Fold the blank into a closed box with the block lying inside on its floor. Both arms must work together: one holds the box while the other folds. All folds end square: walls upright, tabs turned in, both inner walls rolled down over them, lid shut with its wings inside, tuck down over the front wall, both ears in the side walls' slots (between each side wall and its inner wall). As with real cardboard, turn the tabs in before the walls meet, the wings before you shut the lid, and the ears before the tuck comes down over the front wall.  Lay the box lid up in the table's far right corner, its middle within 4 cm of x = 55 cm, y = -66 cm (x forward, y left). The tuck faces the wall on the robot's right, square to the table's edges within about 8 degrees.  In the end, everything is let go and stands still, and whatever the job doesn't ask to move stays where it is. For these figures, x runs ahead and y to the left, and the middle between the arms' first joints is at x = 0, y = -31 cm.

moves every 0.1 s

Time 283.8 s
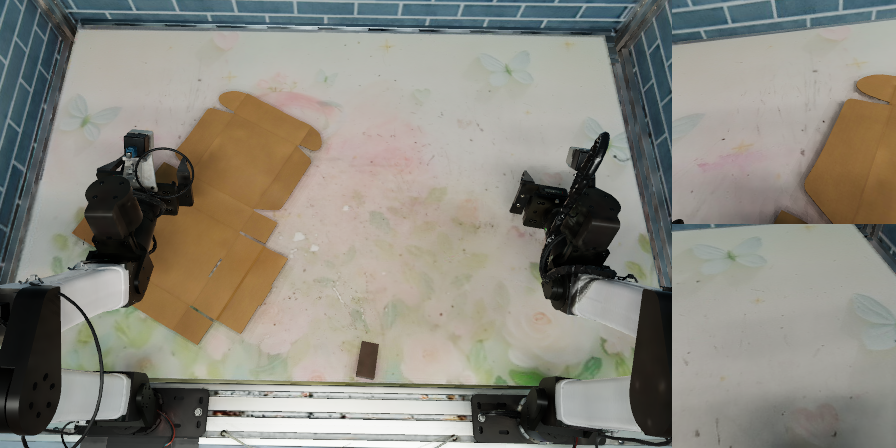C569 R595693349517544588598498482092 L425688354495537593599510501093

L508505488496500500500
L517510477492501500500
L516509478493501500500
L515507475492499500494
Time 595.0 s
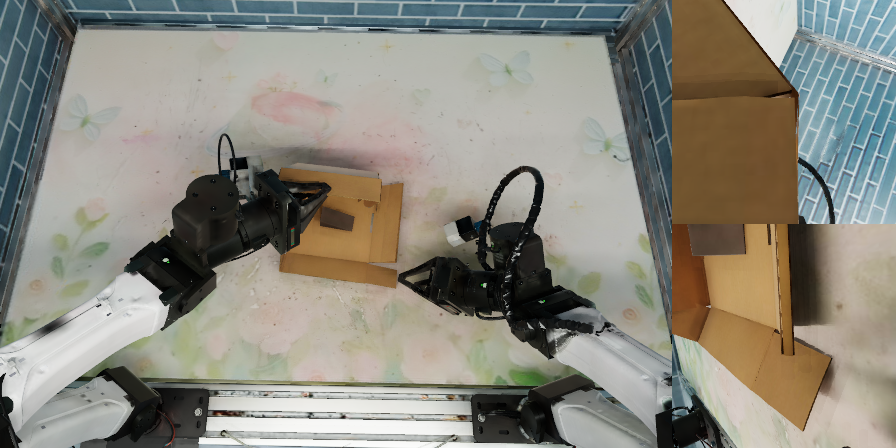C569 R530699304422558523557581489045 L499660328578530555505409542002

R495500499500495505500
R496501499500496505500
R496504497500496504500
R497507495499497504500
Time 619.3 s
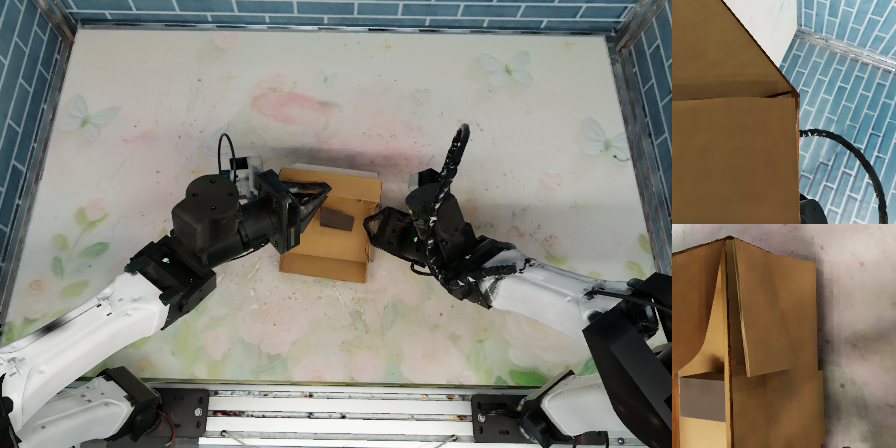C569 R519702329450572548578562488045 L499660328578530555505409542002

R505500495498498498500
R504500495498498498500
R504500495498498499500
R503501495
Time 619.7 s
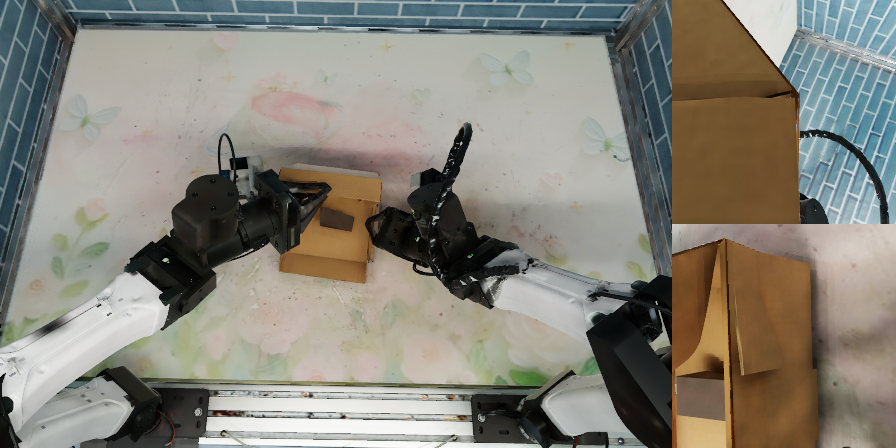C569 R520702329451573548579561488045 L499660328578530555505409542002

R501501496
R500501497
R499501497
R499500498
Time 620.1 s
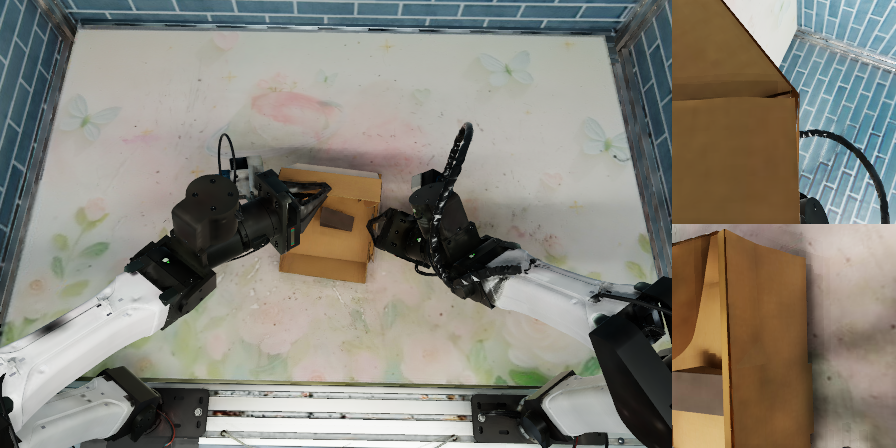C569 R520702328451574546579560488045 L499660328578530555505409542002

hold
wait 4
R499496500
R499492499
R499489499
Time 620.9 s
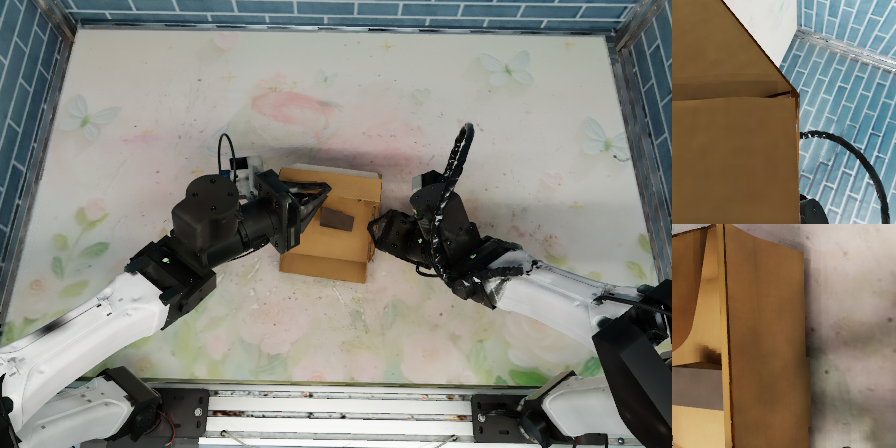C569 R521701327451574545579560488045 L499660328578530555505409542002

R499486500
R506487501
R512488502
R517489502
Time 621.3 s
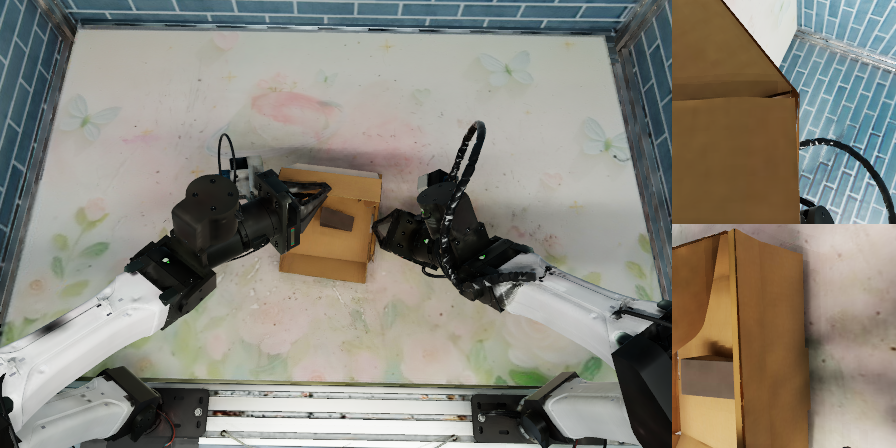C569 R523698327451574546579560487045 L499660328578530555505409542002

R520493501
R513499502498497500491
R504502504496494501491
R497506510492490503478
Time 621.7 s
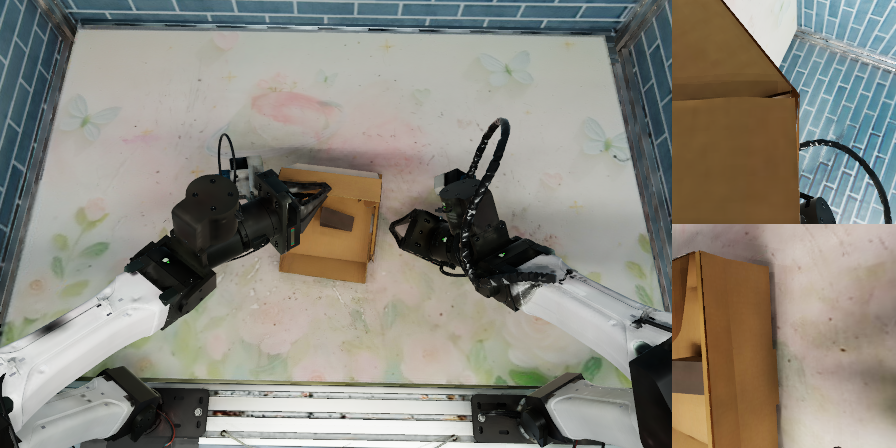C569 R529698326451575544579560486037 L499660328578530555505409542002

R492507516490488504483
R491508522489487505478
R490508520489486506487
R491508518491487505486
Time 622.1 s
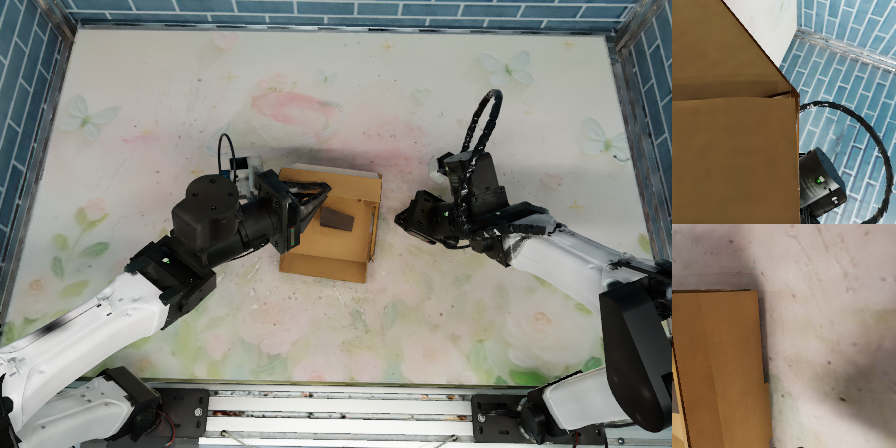C569 R529702332445578530578561486006 L499660328578530555505409542002

R491507516493489504494
R492504510496492503500
R491504509498495503500
R492504510499497502500
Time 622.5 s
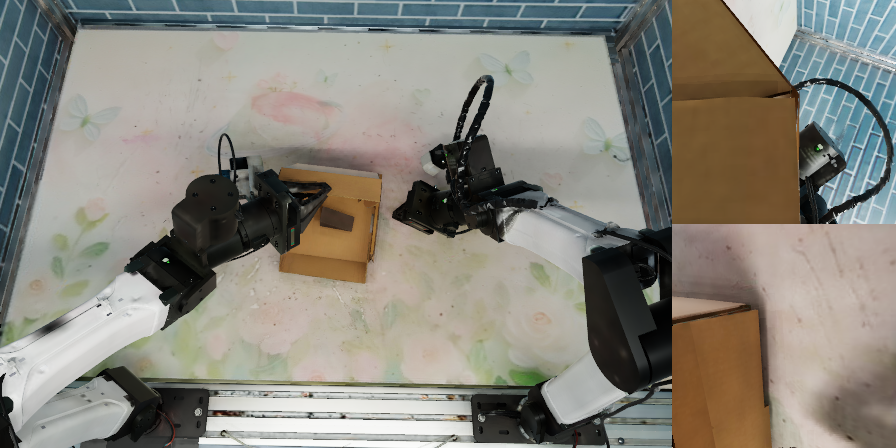C569 R527704336441578521578562488000 L499660328578530555505409542002

R491505513
R492504514
R492504512
R491505511
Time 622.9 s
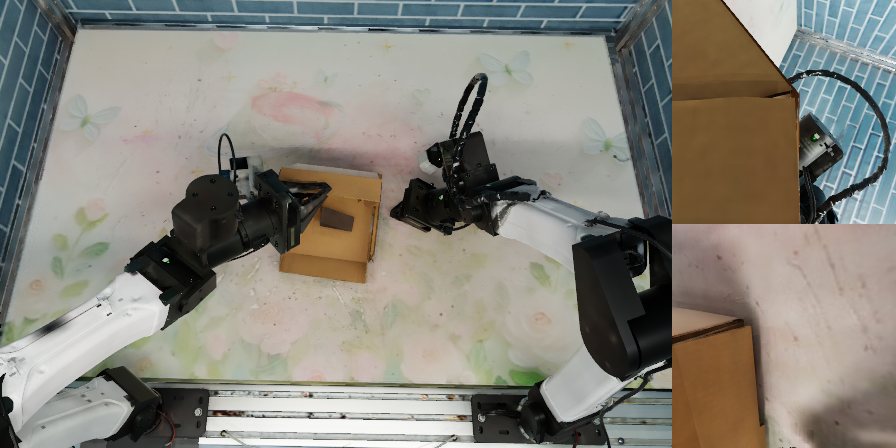C569 R527706337441579520578561487000 L499660328578530555505409542002

R491506511
R491505512502499502500
R492501512503499503500
R492499512503499503500
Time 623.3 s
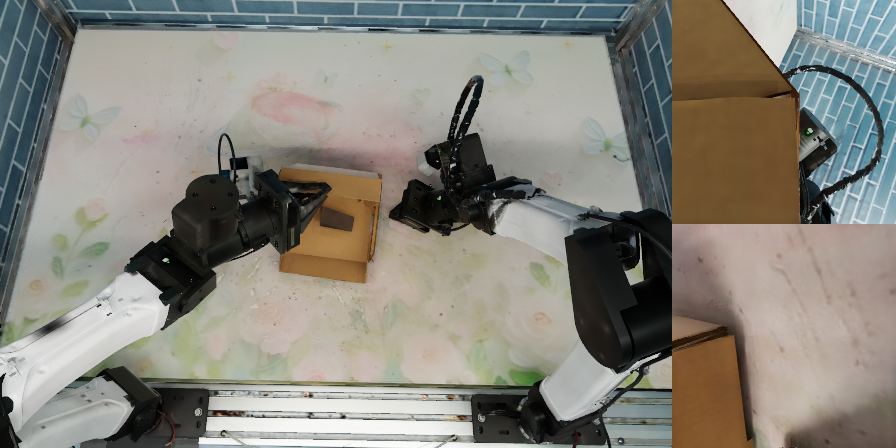C569 R526709337442579519578561486000 L499660328578530555505409542002

R492498511503499502500
R493498510502499502500
R493499510
R493499510
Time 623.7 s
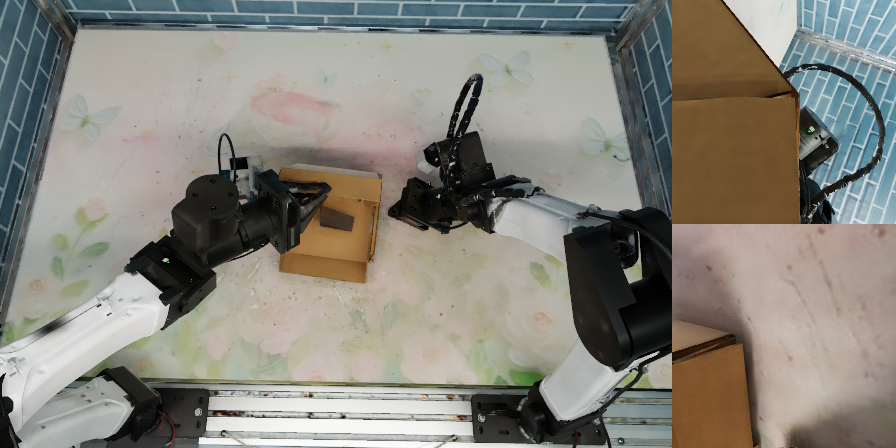C569 R526708339441578520578562487000 L499660328578530555505409542002

R494499507
R496499504
R497498502
R498499501
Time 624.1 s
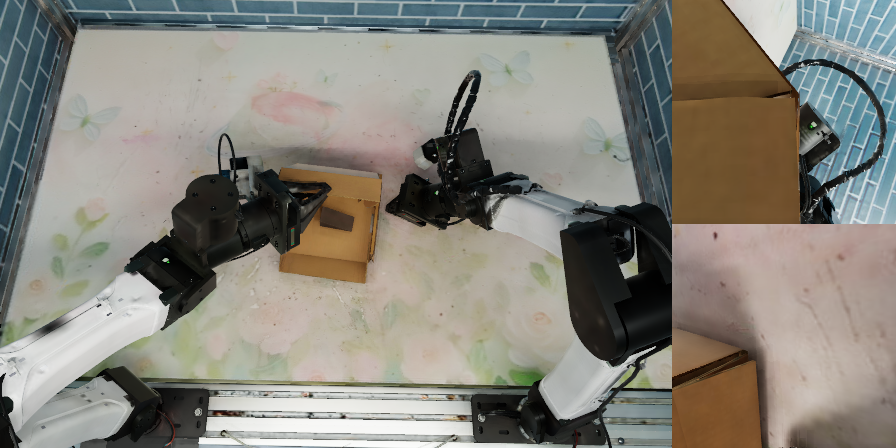C569 R525708340440577520577563488000 L499660328578530555505409542002

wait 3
R497501498
R494500497
R495500497
R496501498
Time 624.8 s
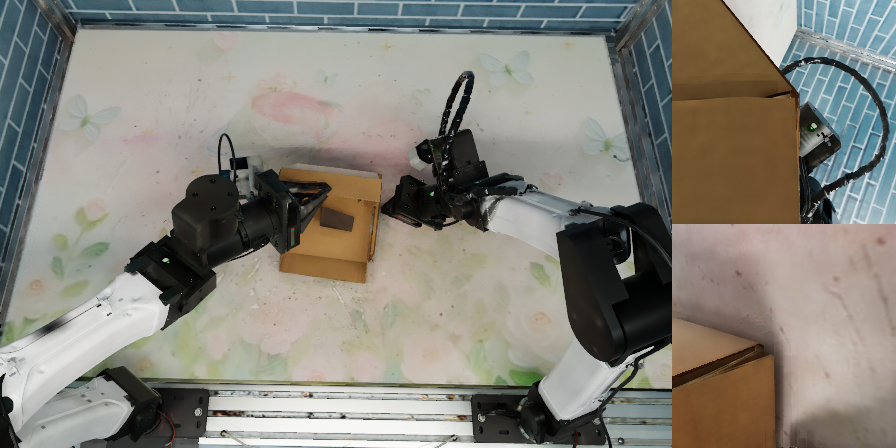C569 R523708340439577520577563490000 L499660328578530555505409542002

R497501499
R496501500
R496501500
R497502501499503499500
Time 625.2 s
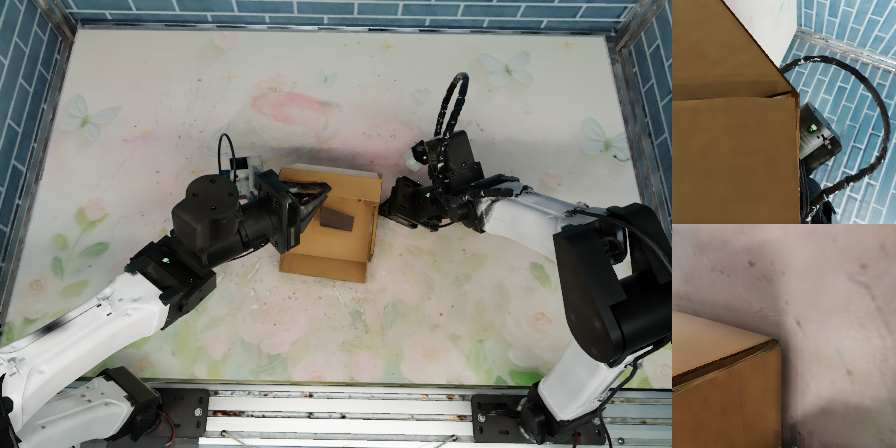C569 R521708339439577519576564491000 L499660328578530555505409542002

R498501503500503499500
R500501504500503499500
R501501504500503499500
R501500503500503499500
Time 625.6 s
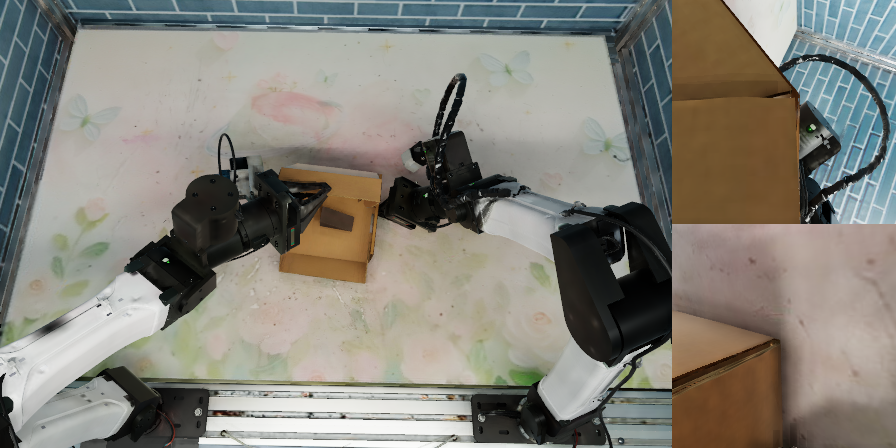C569 R520708339439577519576564490000 L499660328578530555505409542002

R501500503500503499500
R501500503
R501500503
R501500503
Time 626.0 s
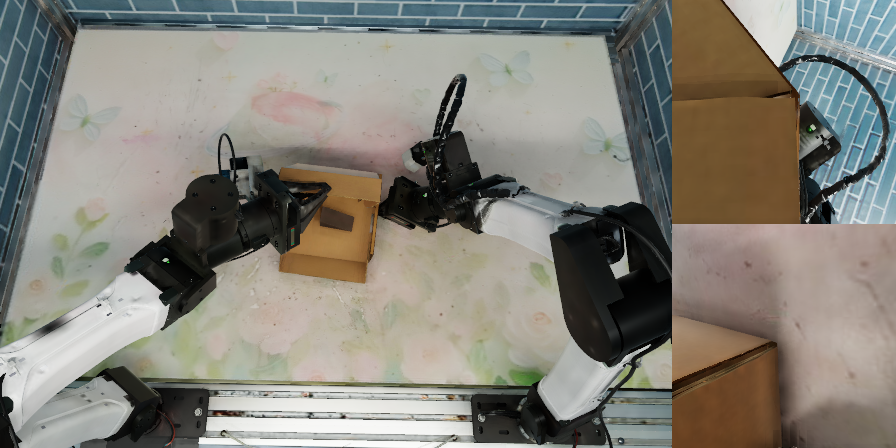C569 R520708339439577520577563488000 L499660328578530555505409542002

R501500502
hold
hold
hold
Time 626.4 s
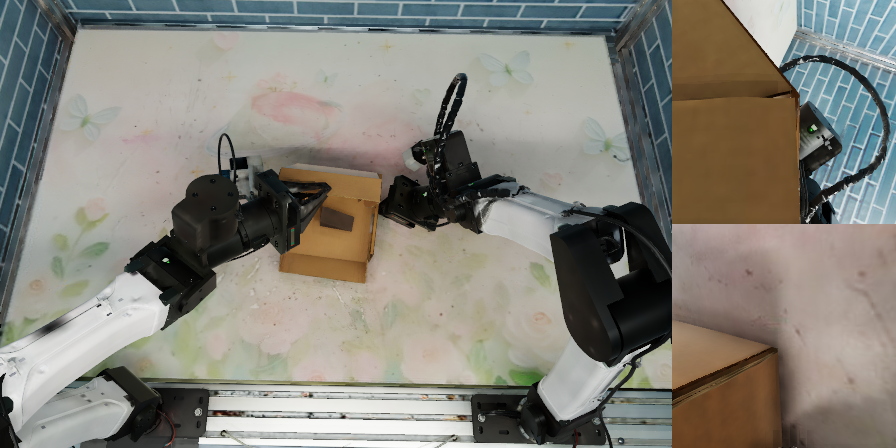C569 R520708340440577520577563488000 L499660328578530555505409542002

hold
R507498498
R513496496
R513491492500500502500
R511487487501499505500
R505480482501498509500
R498474481502497512500
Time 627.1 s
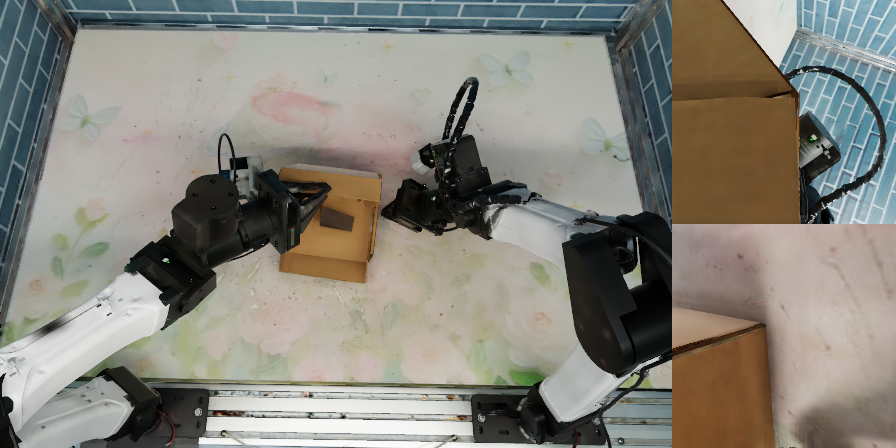C569 R522706337438575521575565488000 L499660328578530555505409542002

R497477484502498512500
R499482486501498511500
R502488487500499509500
R504491488500499508500
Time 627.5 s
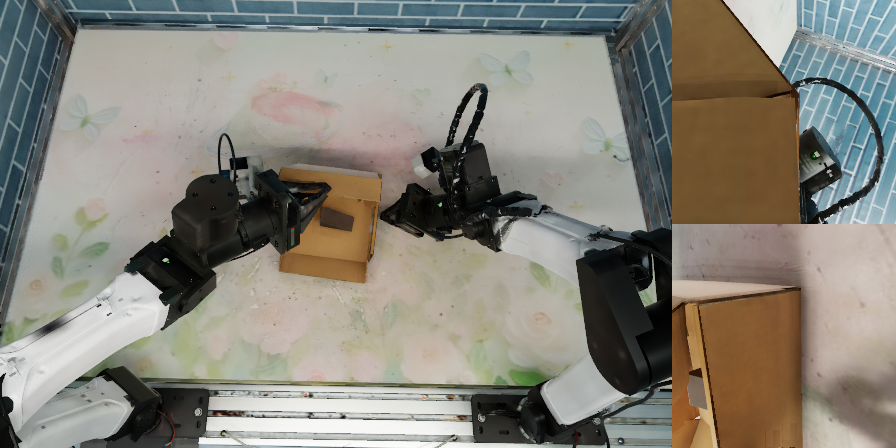C569 R522702334432570521570571489000 L499660328578530555505409542002

R505490488500499508500
R503490491501499507500
R502491494501499505500
R501492495501499504500
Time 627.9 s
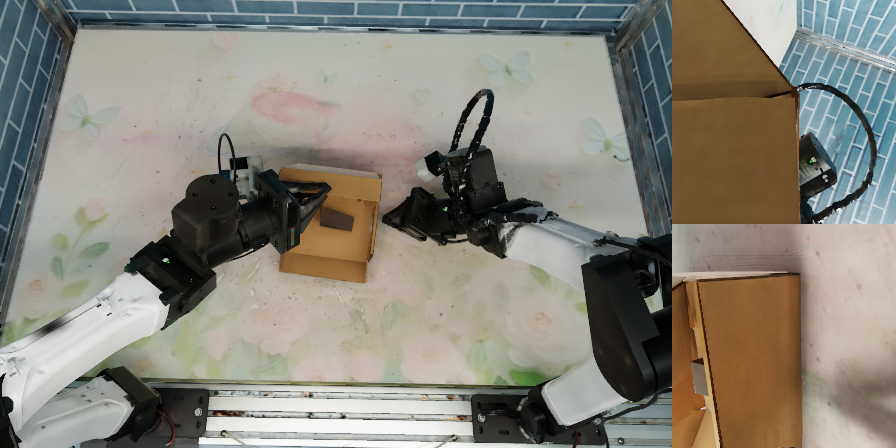C569 R522702333429567522567573490000 L499660328578530555505409542002

R501493495500499503500
R502493495500499503500
R502494495500499503500
R502495495
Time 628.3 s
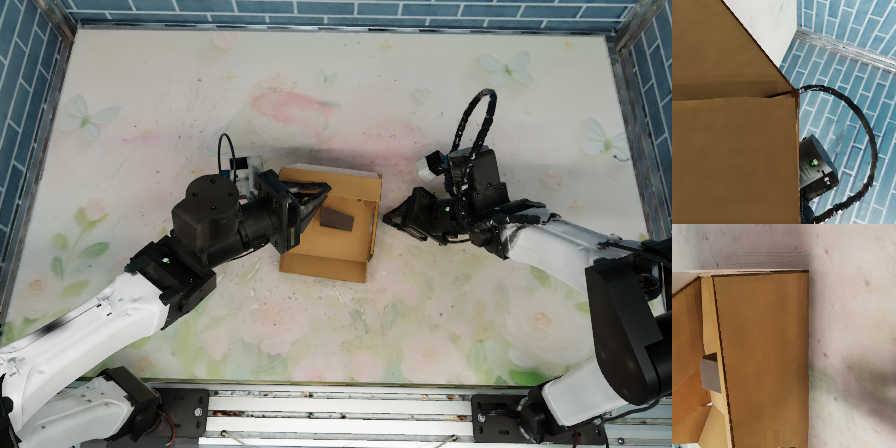C569 R523700332428566522566575490000 L499660328578530555505409542002

R501498496
R500499498
hold
hold
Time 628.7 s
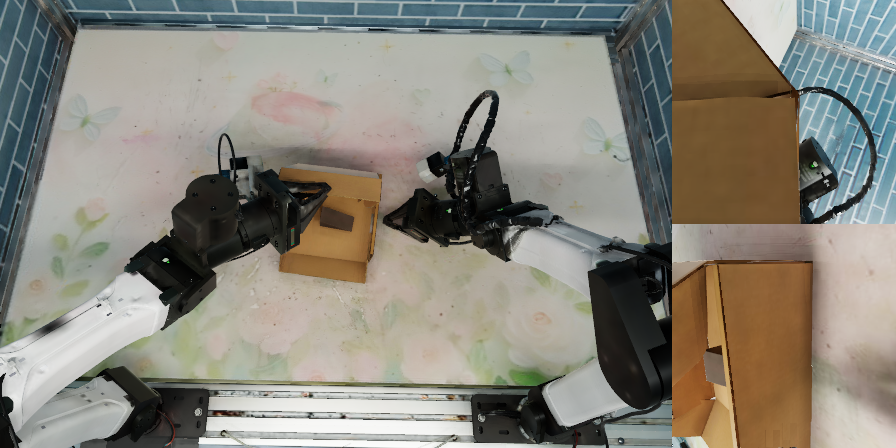C569 R523700331427565521565576490000 L499660328578530555505409542002

hold
R499500500
R497500501
R495500501
R494500501
R493500502
R492501502
R491501502
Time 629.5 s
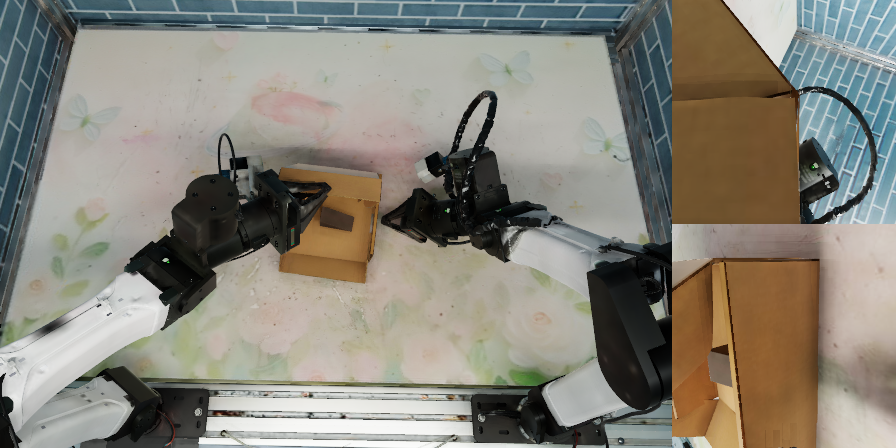C569 R521699331427565521564576490000 L499660328578530555505409542002

R491501503
R493502504
R495502505
R497502506
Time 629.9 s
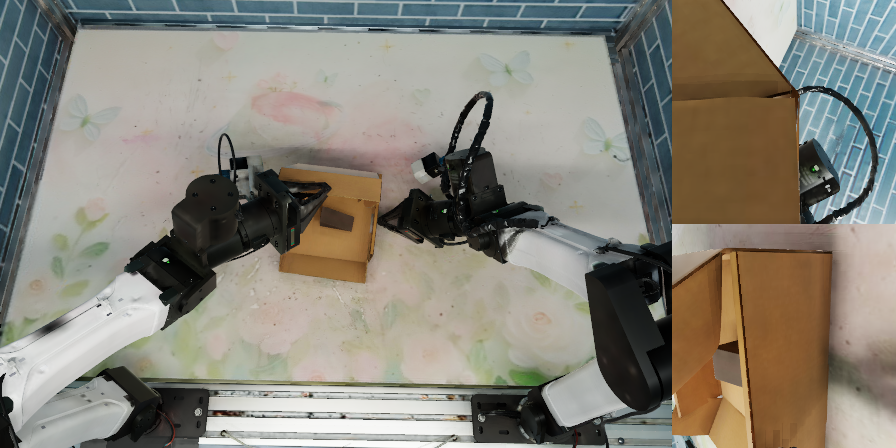C569 R520699331426564520564576490000 L499660328578530555505409542002

R497503506
R497503506
R497503506
R497503505
R498503503
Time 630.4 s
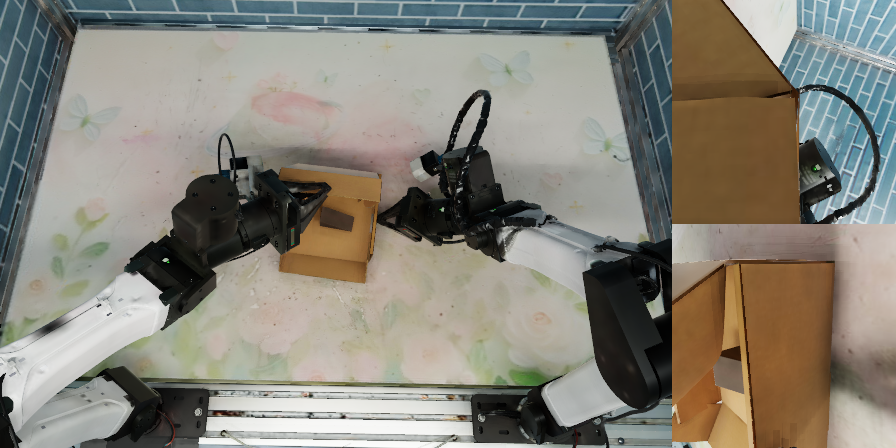C569 R520700332427565521565576490000 L499660328578530555505409542002

R499502502
hold
hold
hold
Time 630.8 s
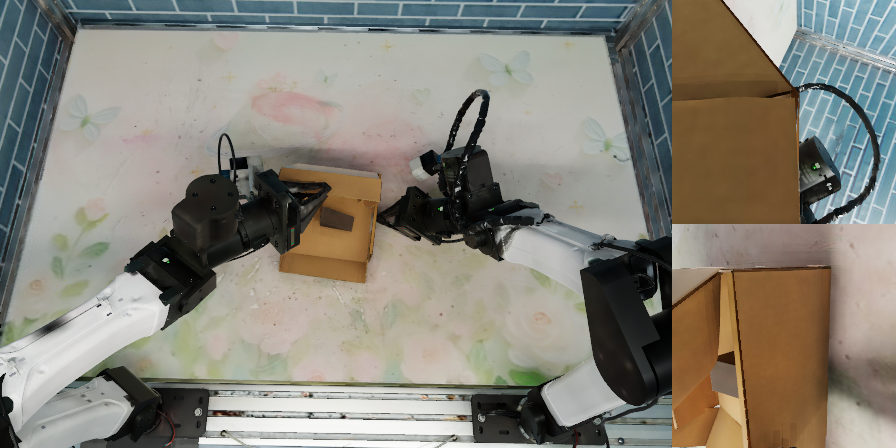C569 R520700332428565522565575490000 L499660328578530555505409542002

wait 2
R507498496
R515496492
R520494488501501500500
R524493482502502499500
R523492469505505495500
R521494460509508492500
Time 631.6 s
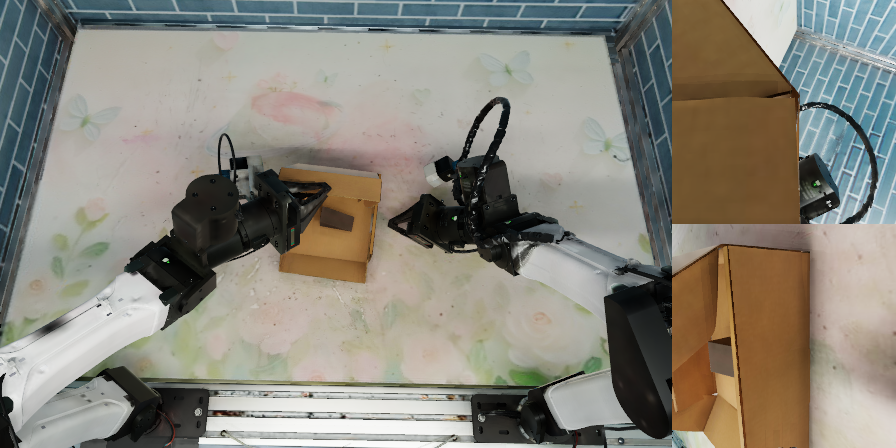C569 R525697327430566527566574491000 L499660328578530555505409542002

R518497468507507492500
R513499470509509492500
R513501470510512491500
R514505468508512491500
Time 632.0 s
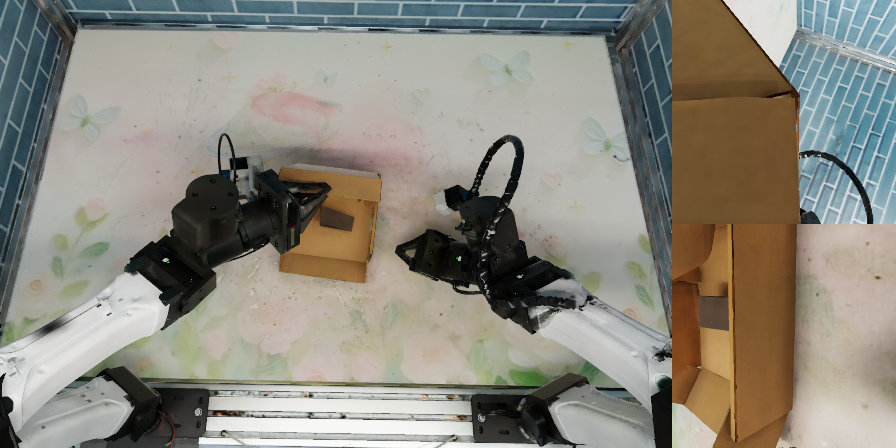C569 R527696315436567537571570495000 L499660328578530555505409542002

R508502474509514491500
R504504482509516490500
R498509478510517489500
R497509480511519489500
